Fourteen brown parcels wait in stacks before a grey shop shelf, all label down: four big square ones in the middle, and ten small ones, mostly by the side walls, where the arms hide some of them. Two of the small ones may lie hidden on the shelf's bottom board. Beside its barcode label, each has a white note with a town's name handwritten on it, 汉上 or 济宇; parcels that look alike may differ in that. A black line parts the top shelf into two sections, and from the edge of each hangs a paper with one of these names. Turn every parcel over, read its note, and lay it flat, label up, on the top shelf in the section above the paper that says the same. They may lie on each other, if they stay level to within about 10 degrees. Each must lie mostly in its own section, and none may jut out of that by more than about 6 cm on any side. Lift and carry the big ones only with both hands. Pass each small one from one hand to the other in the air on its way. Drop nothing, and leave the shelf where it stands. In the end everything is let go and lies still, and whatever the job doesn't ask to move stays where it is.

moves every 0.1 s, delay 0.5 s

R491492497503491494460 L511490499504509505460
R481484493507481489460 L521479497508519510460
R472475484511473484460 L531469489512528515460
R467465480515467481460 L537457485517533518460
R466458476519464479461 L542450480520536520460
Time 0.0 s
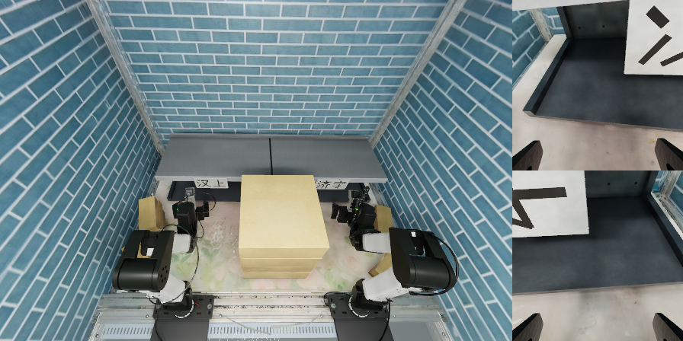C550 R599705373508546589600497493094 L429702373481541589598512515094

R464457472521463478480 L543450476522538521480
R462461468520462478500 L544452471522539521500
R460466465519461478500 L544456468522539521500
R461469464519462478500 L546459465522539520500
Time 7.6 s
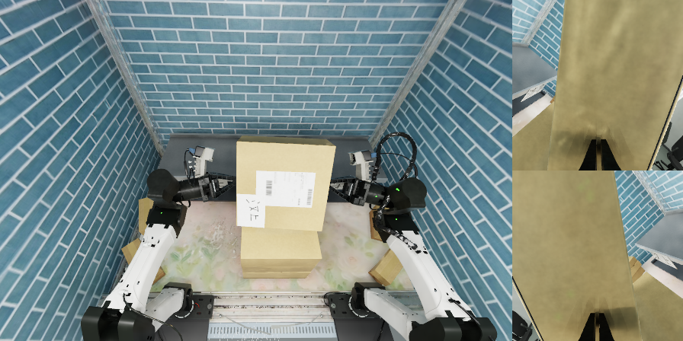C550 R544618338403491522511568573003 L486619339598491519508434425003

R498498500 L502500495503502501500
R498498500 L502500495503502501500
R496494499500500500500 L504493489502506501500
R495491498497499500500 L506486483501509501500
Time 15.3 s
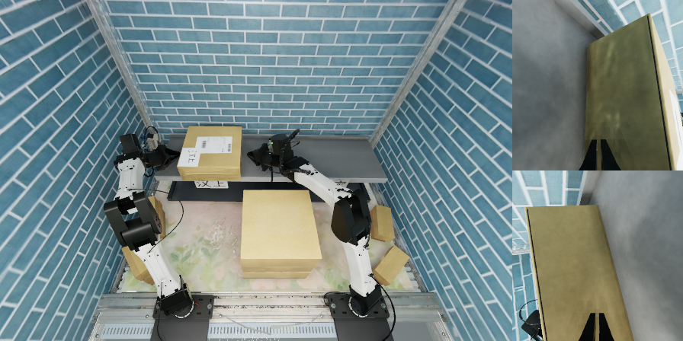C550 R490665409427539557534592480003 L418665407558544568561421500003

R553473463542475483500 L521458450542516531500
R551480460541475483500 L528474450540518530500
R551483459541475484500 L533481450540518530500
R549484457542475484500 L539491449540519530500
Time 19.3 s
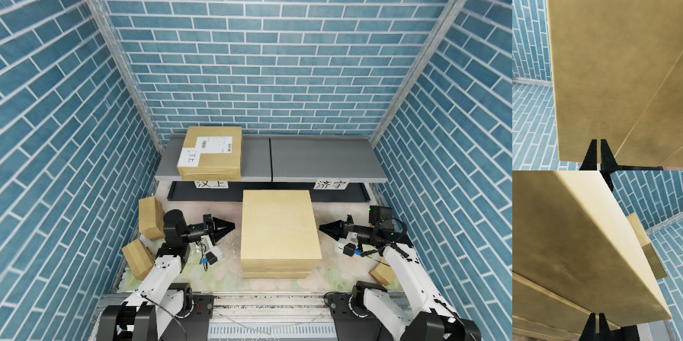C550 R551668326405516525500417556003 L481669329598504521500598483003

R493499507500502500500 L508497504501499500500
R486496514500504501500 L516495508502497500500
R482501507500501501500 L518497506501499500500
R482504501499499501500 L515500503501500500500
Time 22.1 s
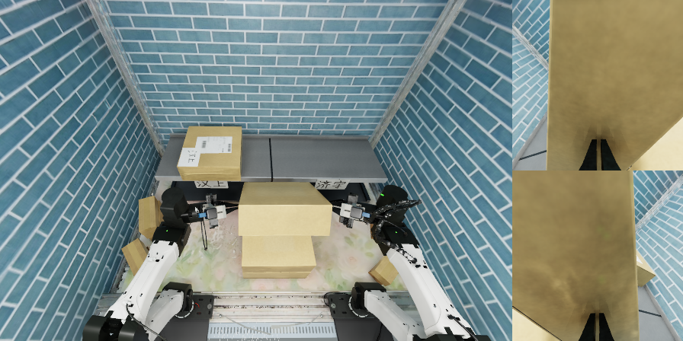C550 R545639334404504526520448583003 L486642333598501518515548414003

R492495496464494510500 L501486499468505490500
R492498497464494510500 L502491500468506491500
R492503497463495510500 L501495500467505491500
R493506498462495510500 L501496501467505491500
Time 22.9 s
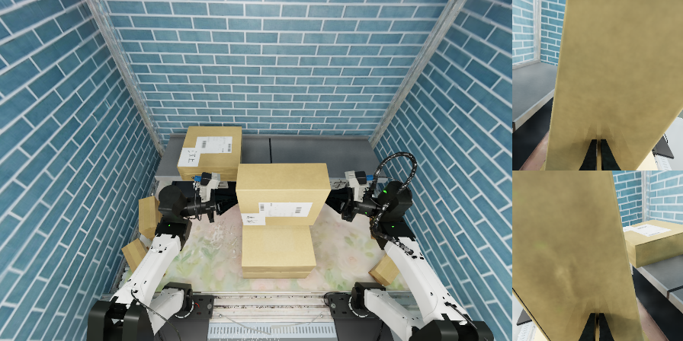C550 R545635337403499524523521595003 L486639336599495516514474405003

R494499497494498502500 L500491499497501498500
R494499497 L500490499503501499500
R494499497 L500491499505500499500
R494498497503498500500 L500491499507500499500
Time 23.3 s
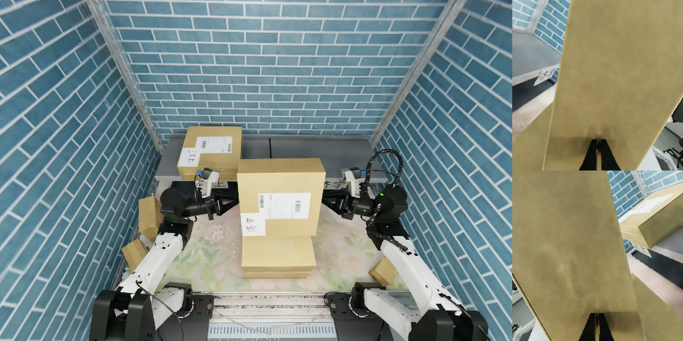C550 R545638339403498524518559579003 L486641337599494516509438422003

R494499496503498500500 L500491499507500499500
R494498496503498500500 L500491499507500500500
R495498497503498500500 L501494499506500500500
R496498497503499500500 L501495499504501500500
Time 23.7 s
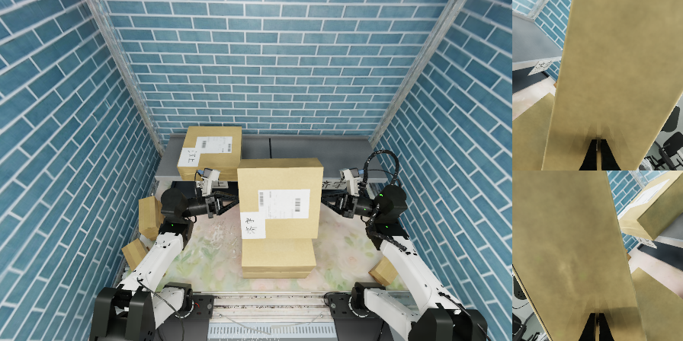C550 R545639339403498524516569571003 L486642337598494516507428431003

R496498498503499500500 L502495499504501500500
R496498498503499500500 L502496499504501500500
R496498498503499500500 L502496499504501500500
R496498498503499500500 L502496499503501500500
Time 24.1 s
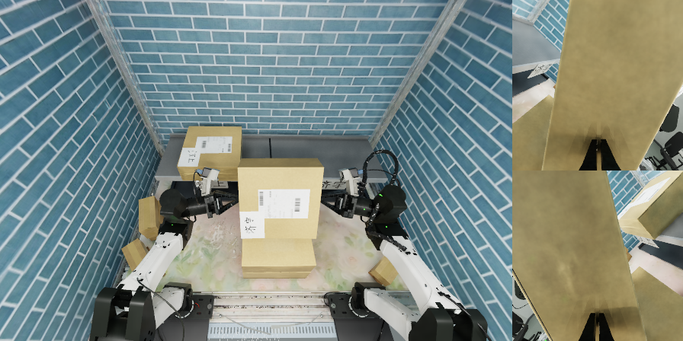C550 R545639339403498523515569570003 L486641337598493517507430429003

R496498498503499500500 L502496499503501500500
R496498498503499500500 L502497499
R496498498503499500500 L502497499
R496498498503499500500 L502497499
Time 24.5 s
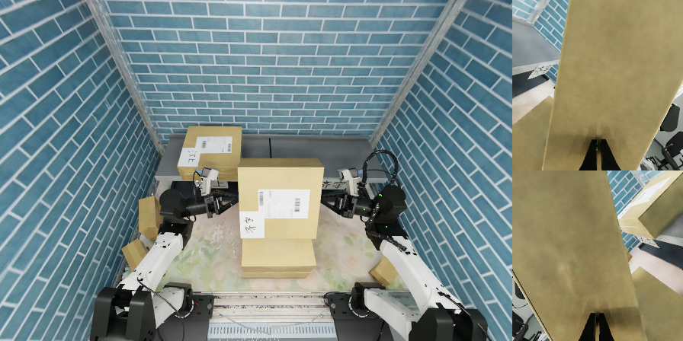C550 R545639338403498523515569571003 L486640338598492517507431428003

R496498498503499500500 L502497498
R496498498503499500500 L502497498
R496498498503499500500 L502497499
R496498498503499500500 L502497499
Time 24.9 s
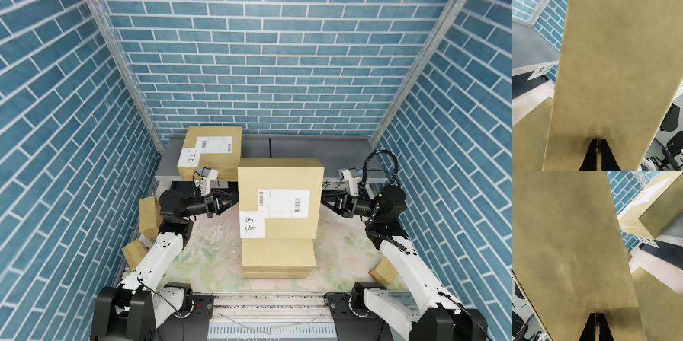C550 R545639338403498523515569571003 L486640338598492517507431428003

R494494491501495500500 L503493499499501500500
R492490485498491500500 L504488499495501500500
R498494485490491501500 L510487502489501498500
R504497486485491501500 L516487503484500497500
R513498490481495501500 L526490503480502496500
R520495494478499501500 L534493501478505496500
R519491497481502501500 L533494501480506496500
R516490496484503501500 L530496501482506497500
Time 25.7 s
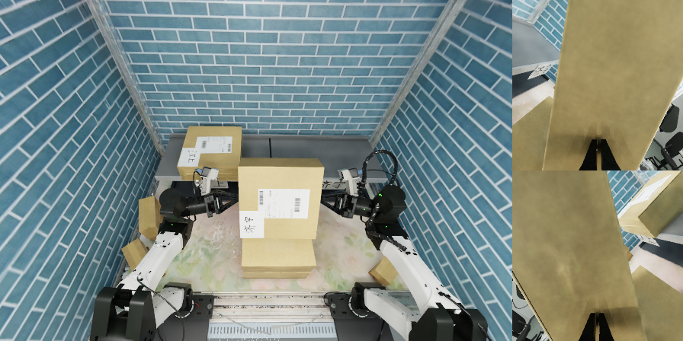C550 R545639338402498522514571569003 L486640338598493517507429430003

R513491496486503500500 L528497502483506497500
R512492496486504500500 L528496502483506498500
R516492502482507499500 L533496505481507497500
R520496507478510498500 L537496507478507497500
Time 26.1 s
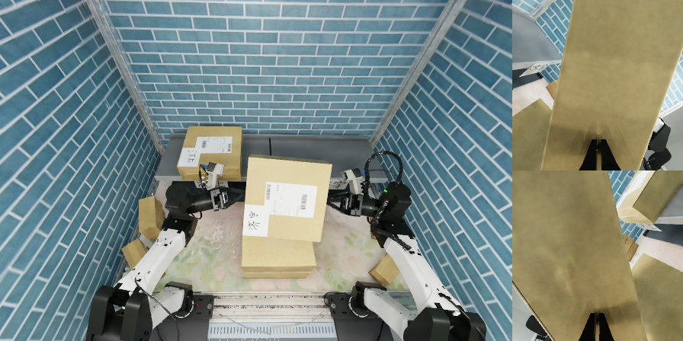C550 R550639338403501523513584553003 L492637340598492520504418443003

R526499514474516497500 L545497512475508497500
R528502516471519496500 L549497516474508498500
R528501519472521495500 L551496521475507498500
R527498523473521495500 L551496522476507499500
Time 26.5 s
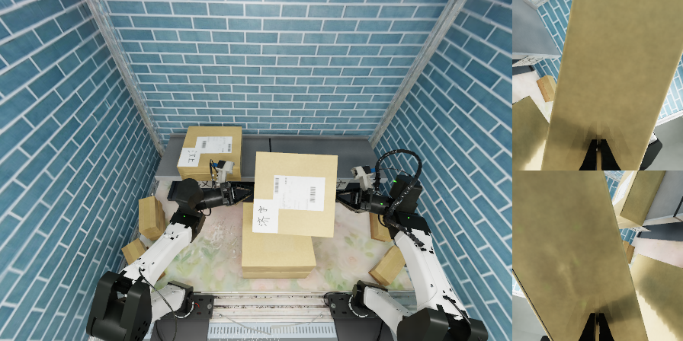C550 R558635342406505533517592536003 L499636344598492520501408460003

R524500526474521495500 L551497523477506500500
R521502527475520496500 L552498524479506501500
R516503529477518495500 L551499525482504503500
R512504530479515495500 L551500526484504504500
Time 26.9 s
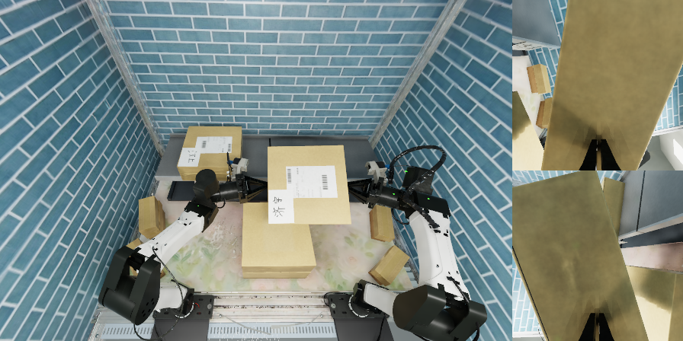C550 R569635350415519549528595511003 L510638351598495518498402482003

R506505532483509493500 L549501526487502505500
R500506532486503493500 L548503527490501506500
R494507533489496492500 L547505526493500508500
R490507533492491492500 L546506525495500510500
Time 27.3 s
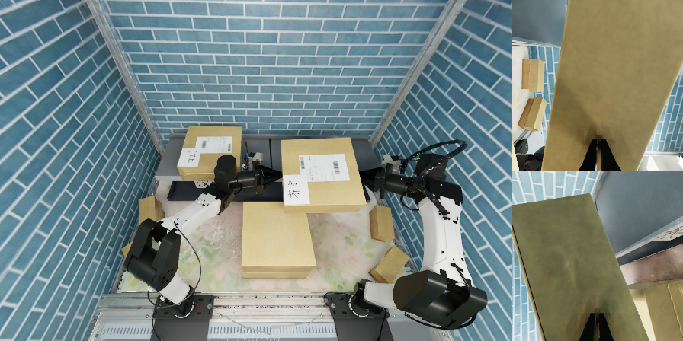C550 R582636362434540564537591481003 L522640363598500518499400507003

R482506534497484494500 L545508523498499512500
R476505534500478496500 L544509521501499513500
R471504537503477503500 L544510518503499513500
R468503540505477510500 L546511516505499512500
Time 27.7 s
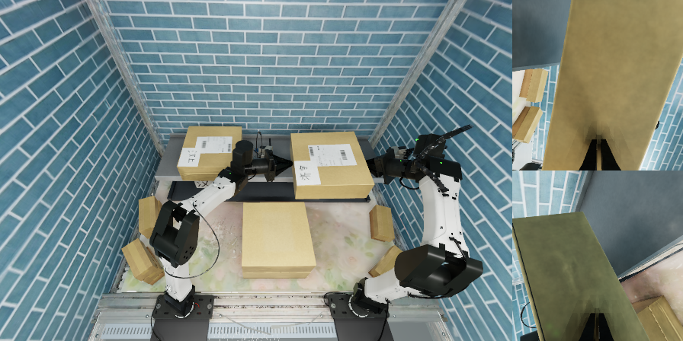C550 R594639377454559567544580459003 L533642378597508522503402522003

R465507533505479516500 L545511509506501508500
R464508528506480522500 L545508502507504505500
R462508515505481522500 L544504490508507501500
R462503510506482521500 L544499482510510498500
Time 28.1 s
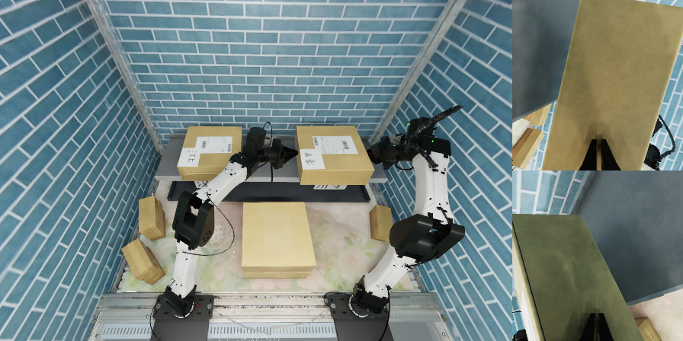C550 R601644394462567563554572456002 L540645395593520531512404527003

R461503503506484518500 L542503473508511498500
R461505500505485516500 L540505472507512497500
R461510495502486515500 L539520470503513499500
R461503492502487513500 L538524469501514499500
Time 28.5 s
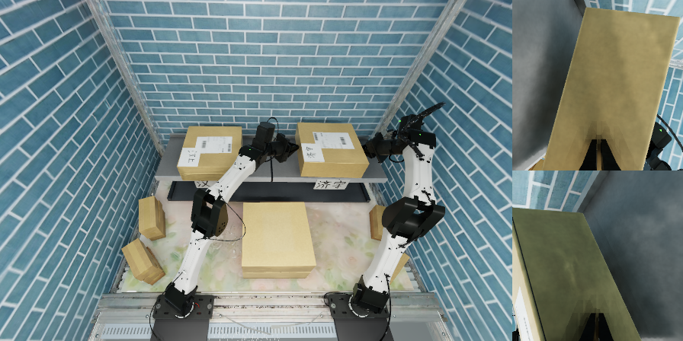C550 R605653407457567561555573459002 L543651409586529542519406527003

R461499490501488512500 L538517468502514498500
R462504487498489511500 L538514467502514498500
R467505488497490509500 L533517468499512500500
R471506489496492506500 L529519471497509503500
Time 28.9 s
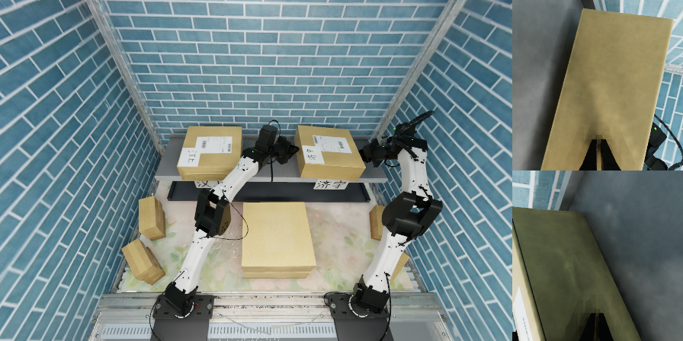C550 R605664410452565559551575458002 L544658411583533545522406528003

R482508488495495503500 L520523478495506505500
R493513488493498500500 L511526485494502507500
R500510485492499499500 L503523487494502507500
R507506482491499499500 L495519490494501507500
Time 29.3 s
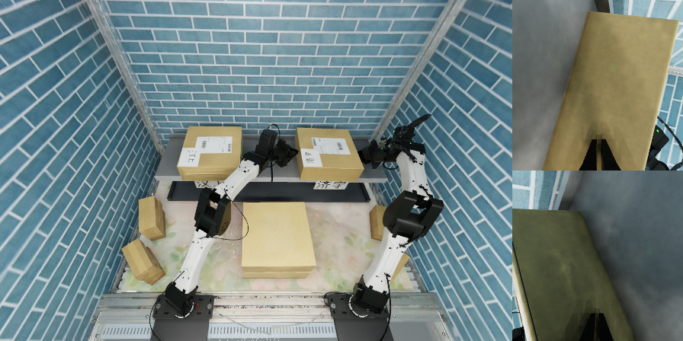C550 R606666412451563561551577462002 L545662412583531546521406526003

R515490486495500499500 L488506487495502505500
R524476493501501498500 L480487487498502503500
R521481496 L481477490
R518493494 L485475493
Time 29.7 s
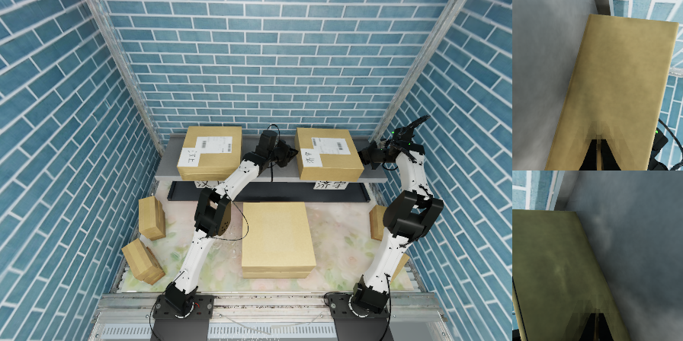C550 R606667411452564560551576461002 L544663412582532547521406526003

R512505494 L488478497503500500500
R508507496 L489483498
R508506497 L490484498
R508504498 L490483498
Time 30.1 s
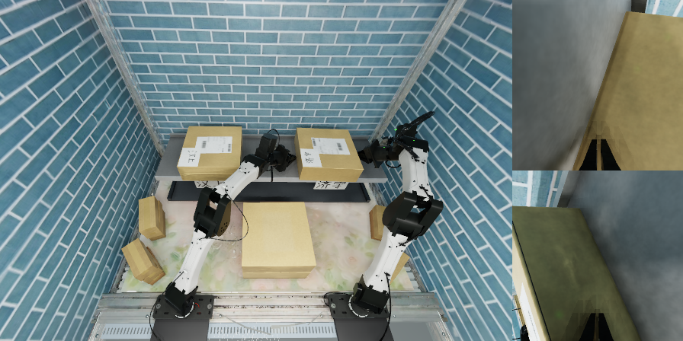C550 R607662410453565559553575460002 L543668409581539544526409532003

R508502499 L491483499503500500500
R507501499 L493488500
R504500500 L497496500
L501504499
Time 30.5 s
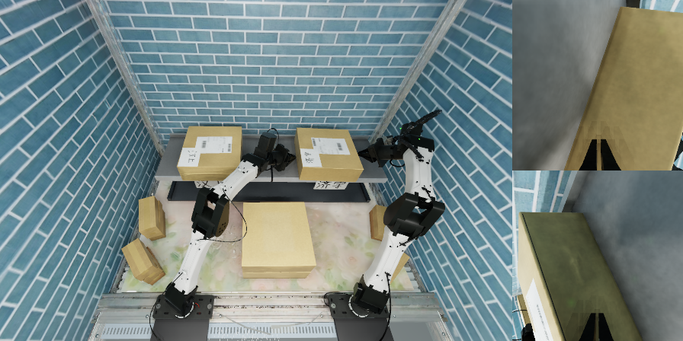C550 R609661409453566559552575459002 L542667408581539543526409532003

L502506499
L502506500
L502505500
L502504500
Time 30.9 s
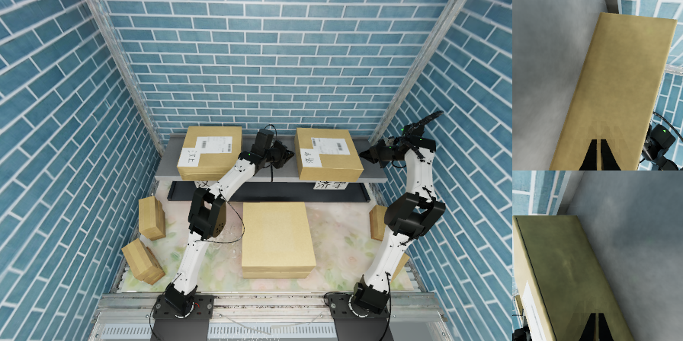C550 R611662408453566559553574459002 L539661408581537545526408529003

L501504501
L501505501
L501504501
L501504501
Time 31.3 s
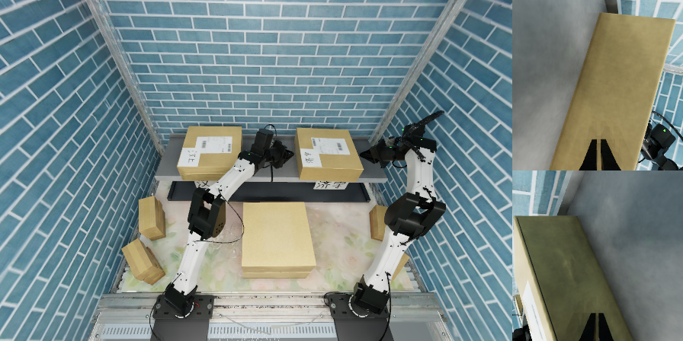C550 R611661408453566559553574459002 L539661408581537544526408529003

R502492498507496494500 L497498498511502504500
R504483495514492487500 L495491495523504509500
R504471483521489482500 L489485482534506513500
R503454472527487478500 L485466473543508515500
R499438461533485476500 L482452462550511515500
R495432458538483474500 L482449457553513515500
R487444455537480476500 L480460455553514515500
R483459455536479477500 L477470455552514515500
R481473457534478479500 L474476457552515515500
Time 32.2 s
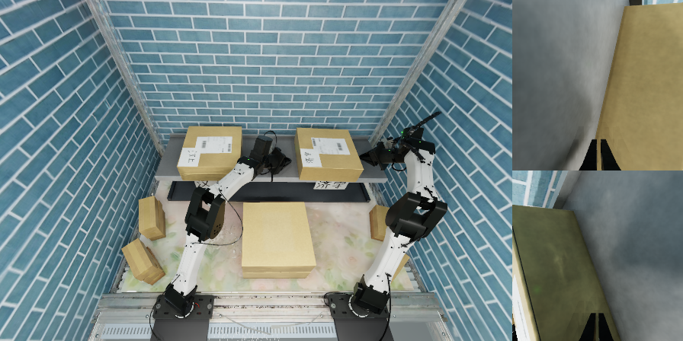C550 R611663406453566559561572467002 L536670404580542544538409518003

R479481457534477480500 L472477458553516515500
R475487459534476480500 L469477460553517514500
R472492459534476480500 L466478460553518513500
R468500459534475481500 L462481462553518512500
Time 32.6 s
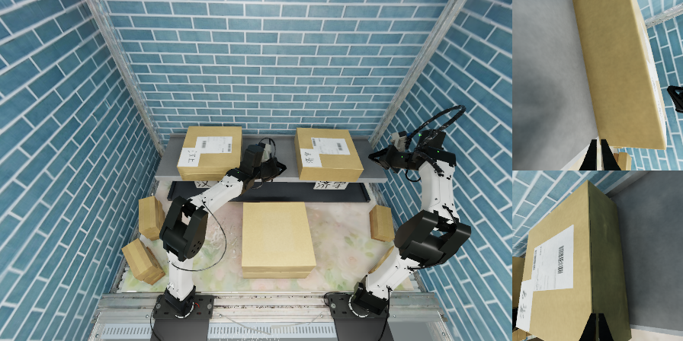C550 R609647391456556570578563499002 L528663388580536547551418475003

R467506459534475482500 L462485461552519512500
R466512460534476482500 L462488461552519512500
R466516460534476483500 L463491460552520513500
R465519461534477483500 L463495459552520513500
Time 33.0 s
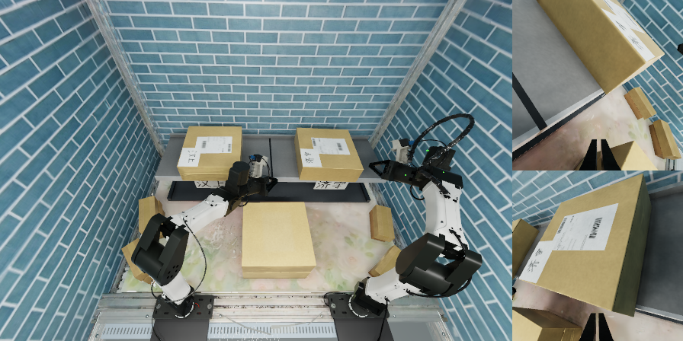C550 R602645377448544574583546531002 L518664372583530547555446436003

R464522461534477484500 L464498458551520513500
R462526461533477485500 L467503458550520513500
R461528462533477485500 L469507458550520512500
R459530462533477486500 L473512459549519512500
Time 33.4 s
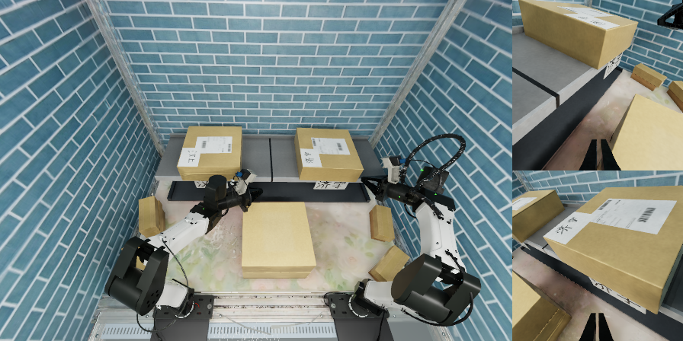C550 R592650364437532570577521560002 L503665360588521543547486413003

R459532462532477486500 L476516459549518512500
R459534461532478486500 L483520460548517512500
R460535462532478487500 L488524462547516512500
R461537461531478487500 L496530464544515511500
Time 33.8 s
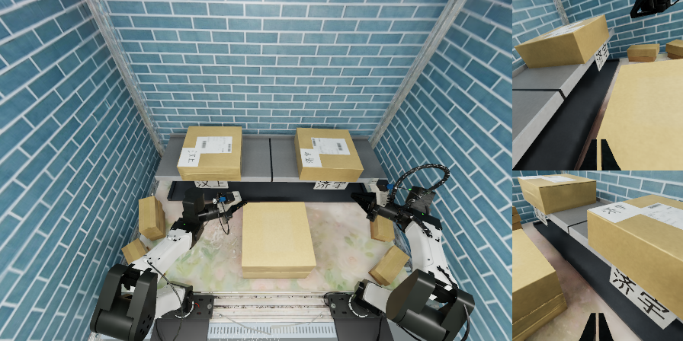C550 R582659352426523563563491577002 L489667349592515537531533411003

R463537462530479488500 L501534465540514510500
R467535463526480490500 L505535468534513509500
R469533464522481492500 L505532472530511508500
R476525469514485495500 L505527478519508506500
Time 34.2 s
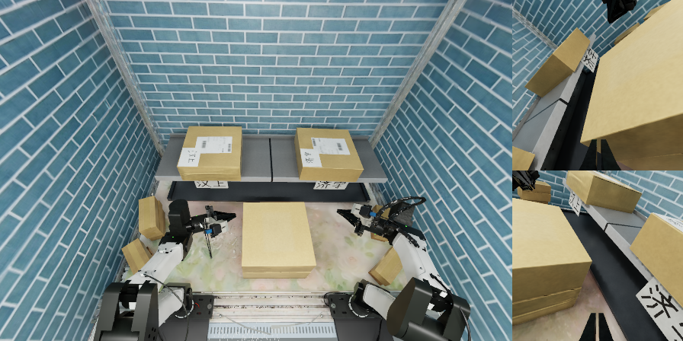C550 R569670341416518551541460582002 L480673339595510530513573433003

R481522472506489498500 L505523480509507504500
R489515481501494500500 L505516486502505501500
R493510487498497500500 L504511490498504500500
R496506491497498501500 L503508492496503499500
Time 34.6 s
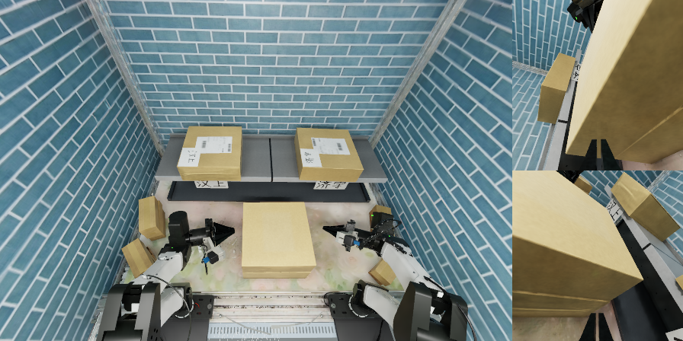C550 R558681331408518535516435574002 L479682329597510522498594466003

R497506491496499501500 L502504494496503499500
R497506491496499501500 L502504494495502499500
R497506491495499501500 L502504494494502499500
R497505492496499501500 L502503495494502499500
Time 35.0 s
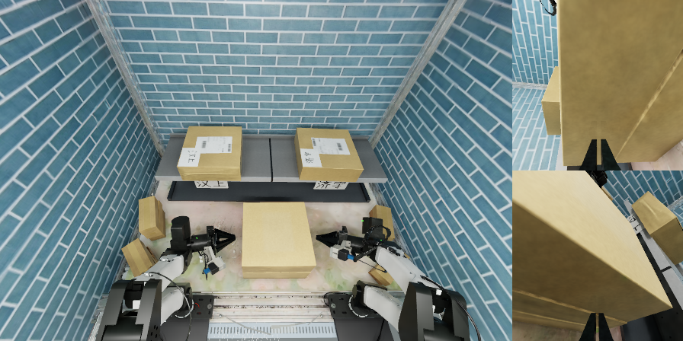C550 R552686325405518527505427568002 L480687326597512520492598482003

R498504494496500501500 L502503496495502499500
R499502496 L501502497496501499500
R500500498
hold
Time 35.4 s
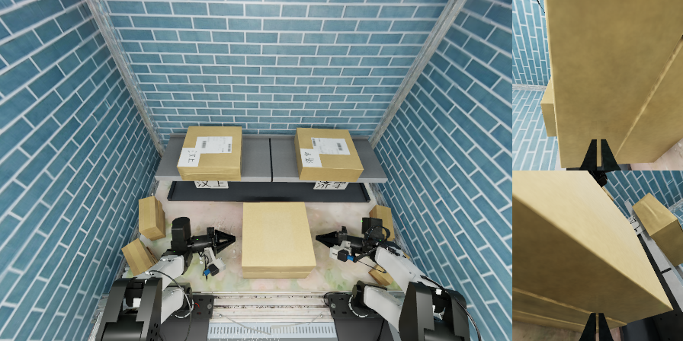C550 R552687324405518526505426567002 L480688325597512519491598483003

hold
hold
R494497508501502501500 L508495508502497500500
R487494515501505501500 L515490515504495499500
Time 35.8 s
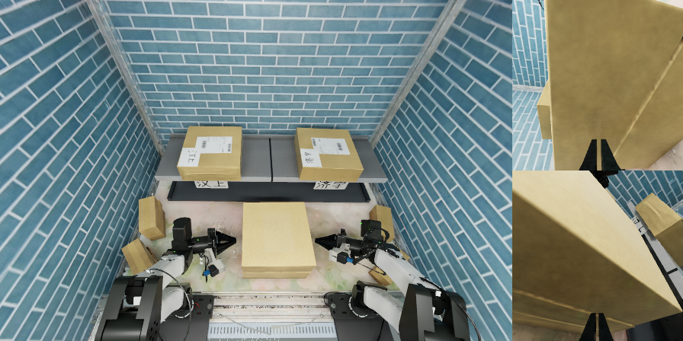C550 R552688322405518525505428569002 L481689324598512517492598479003

R483497508501501501500 L518494512503497500500
R485498505502500500500 L515497510503498500500
R491493507508499500500 L509495506505499500500
R494490505514498500500 L506495503506500499500
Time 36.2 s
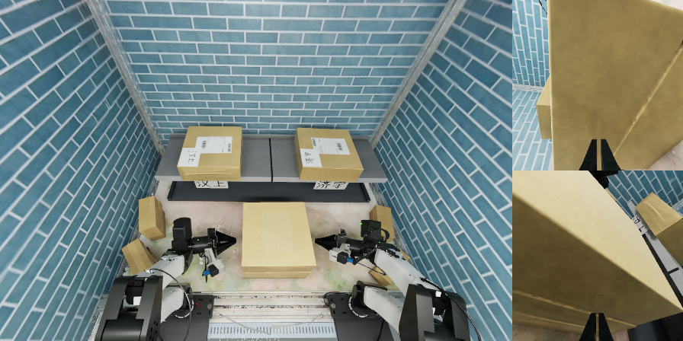C550 R551688322405518525505429571002 L481689324598512517492597478003

R494490506525496499500 L505494504507501500500
R493489507535494498500 L505494506509502500500
R493489507541493497500 L504494508509502500500
R492489506544492497500 L504494510510502500500
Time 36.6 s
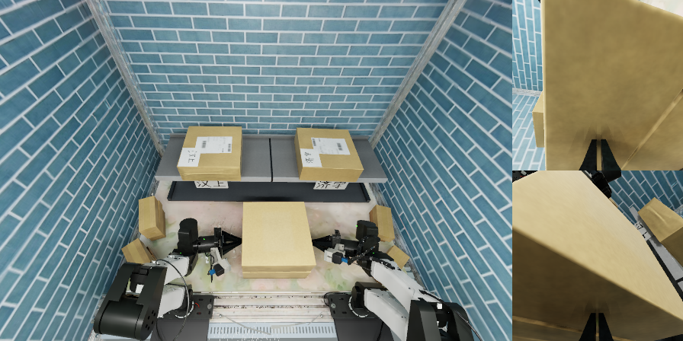C550 R546688321404516522505431572002 L486689324598511514492597476003

R491489504545492496500 L504494511510502500500
R490489502546492496500 L503494511510501500500
R490496498537492497500 L503497510506501500500
R489503494527491497500 L503500509502501500500
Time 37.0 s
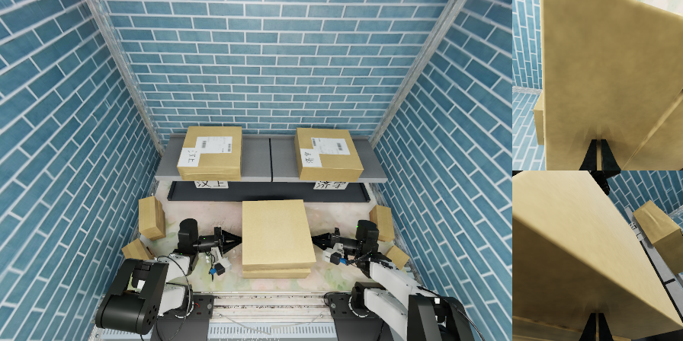C550 R546688324404514526505421561002 L486689325598511515493597477003

R490498491510492500500 L503493507496501500500
R490492487495493502500 L504486505491501499500
R490475487482494505500 L504470504481499497500
R490461489472495508500 L504457505474498495500
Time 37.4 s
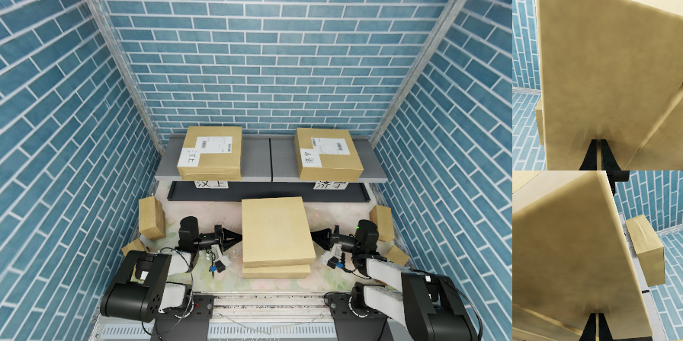C550 R546688328404510528499406533002 L486689327598510515493598479003

R490451493468495511500 L503448507470498493500
R490449494466495512500 L504447507467498492500
R490452495465495513500 L504451506466498491500
R491451496467495513500 L504452505467499490500
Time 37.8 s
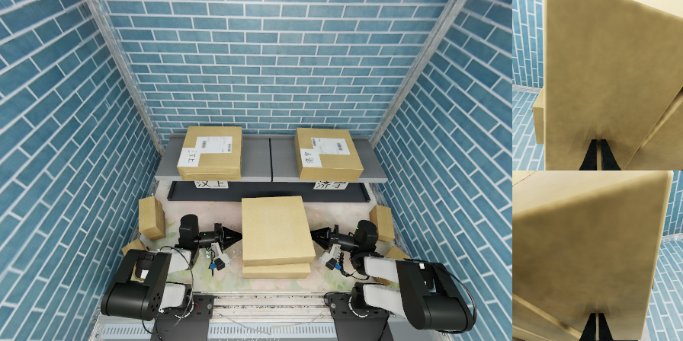C550 R546688328405509528498403525002 L486688328598510514494596473003

R491452496469495514500 L503454506468499490500
R491453497471494514500 L503454507470499489500
R491457497472494514500 L503458506471499489500
R491458497474494514500 L503460506472500488500
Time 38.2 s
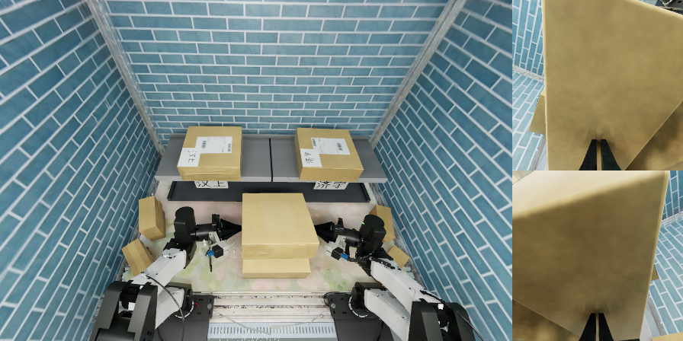C550 R546675329405507529509414550002 L486674330598508516501585448003

R491462497475494514500 L502463506474500488500
R491466498475494514500 L502466507475500488500
R491471498475494514500 L502471507474500488500
R491474499475494514500 L503475507474500487500
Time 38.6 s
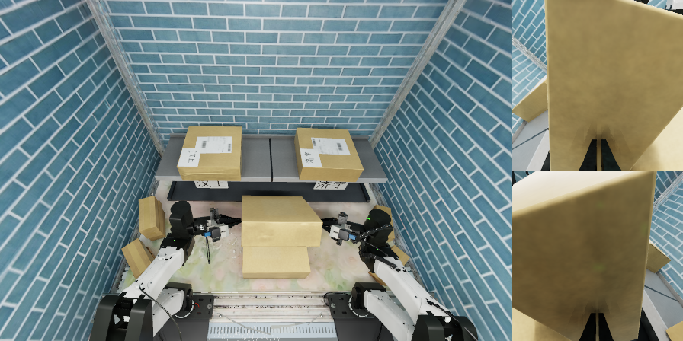C550 R546664331405504530522440577002 L486664331598505517511560421003

R492477499475494514500 L503478507474501487500
R492479498475494514500 L503481506474501487500
R491483497475494514500 L502485505474501488500
R491486496474494514500 L502486503474501488500
